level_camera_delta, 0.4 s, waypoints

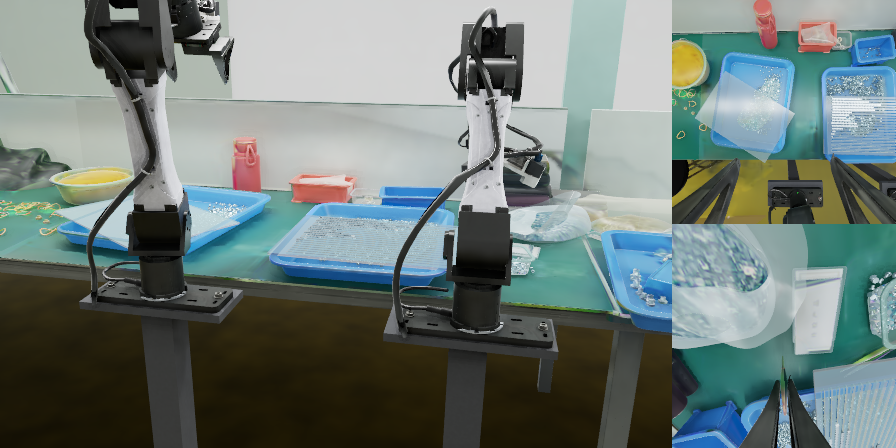R 289 349 1207, 7 100 -6, -41 -3 -91, 7. L -243 94 1163, 10 88 46, 97 1 -23, 92. Camera 418, 0 30 95, 100 0 0

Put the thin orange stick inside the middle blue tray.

R503488501503500499496 L500500500500500500501
